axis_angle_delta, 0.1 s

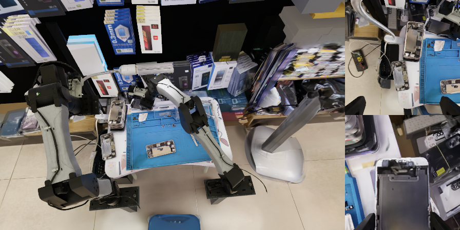R 476 120 16, 9 49 -87, 96 -27 -5, 66. L 277 296 302, 44 -1 -90, 2 -100 3, 92. Camera -151 -7 920, 51 -3 -86, -9 -100 -2

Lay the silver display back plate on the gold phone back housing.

right position: -0.3 -0.7 4.6; rotation: 0.46 -0.82 -0.35 2.3; gripper: 5.9
left position: 0.0 0.0 0.0
